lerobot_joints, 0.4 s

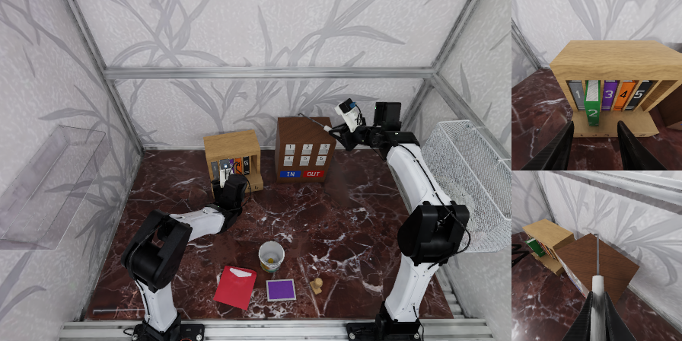R joints 0 114 112 -32 -36 -28, 546 -207 294, 67 59 -45, 69 -72 9, 16. L joints -29 105 57 22 -38 -17, 472 159 139, 92 19 -35, 21 -98 1, 57. Camera -119 59 889, 64 0 -77, -1 -100 0
{"right_j1.pos": 0.3, "right_j2.pos": 113.6, "right_j3.pos": 111.5, "right_j4.pos": -32.5, "right_j5.pos": -36.1, "right_j6.pos": -28.0, "right_grip.pos": 17, "left_j1.pos": -28.9, "left_j2.pos": 105.4, "left_j3.pos": 57.0, "left_j4.pos": 22.4, "left_j5.pos": -38.2, "left_j6.pos": -17.1, "left_grip.pos": 60}

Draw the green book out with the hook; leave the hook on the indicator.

{"right_j1.pos": 0.1, "right_j2.pos": 124.5, "right_j3.pos": 123.1, "right_j4.pos": -38.9, "right_j5.pos": -41.2, "right_j6.pos": -32.1, "right_grip.pos": 0, "left_j1.pos": -28.9, "left_j2.pos": 105.4, "left_j3.pos": 57.0, "left_j4.pos": 22.4, "left_j5.pos": -38.2, "left_j6.pos": -17.1, "left_grip.pos": 61}
